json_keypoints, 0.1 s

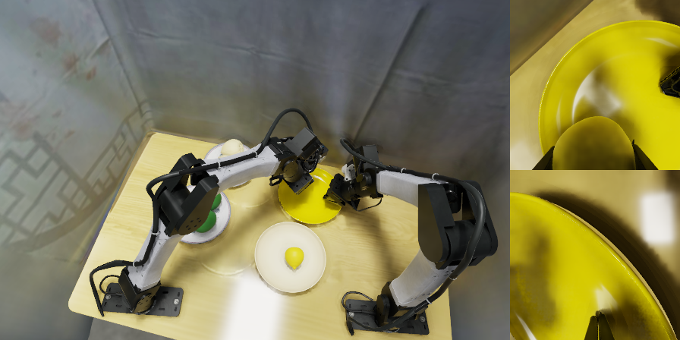R 329 -182 17, 21 46 -86, -30 -81 -51, 0. L 357 -89 63, 29 -33 -90, -78 -62 -3, 53. Camera -129 24 855, 54 2 -84, 6 -100 1
{"right": {"points": [303.3, -237.0, 120.3, 331.9, -173.8, 21.9, 326.0, -190.0, 11.8]}, "left": {"points": [321.6, -50.0, 171.1, 328.4, -111.9, 62.3, 385.2, -66.7, 64.4]}}

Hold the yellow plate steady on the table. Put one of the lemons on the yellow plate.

{"right": {"points": [300.0, -236.8, 113.5, 325.3, -174.0, 13.9, 319.2, -190.3, 4.0]}, "left": {"points": [325.5, -51.0, 143.3, 329.8, -109.4, 33.6, 381.3, -69.4, 33.7]}}
